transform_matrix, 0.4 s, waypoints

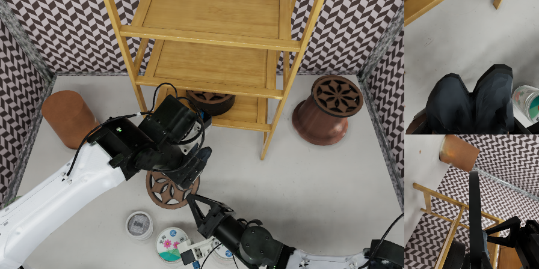R 215 21 181, 68 73 -5, -28 32 91, 9. L 286 37 222, 29 -30 -91, -67 -74 2, 73. Camera 2 -8 830, 51 1 -86, 1 -100 -1
right matrix: -0.675 -0.277 0.684 0.215 0.606 0.322 0.728 0.021 -0.422 0.905 -0.049 0.181; gripper: 0.009
left matrix: 0.682 -0.670 0.294 0.286 -0.602 -0.742 -0.295 0.037 0.416 0.024 -0.909 0.222; gripper: 0.073

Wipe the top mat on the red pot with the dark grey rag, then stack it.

right matrix: -0.673 -0.313 0.670 0.215 0.612 0.273 0.742 0.020 -0.415 0.910 0.008 0.201; gripper: 0.000
left matrix: 0.683 -0.676 0.277 0.238 -0.618 -0.737 -0.274 0.085 0.389 0.016 -0.921 0.191; gripper: 0.032
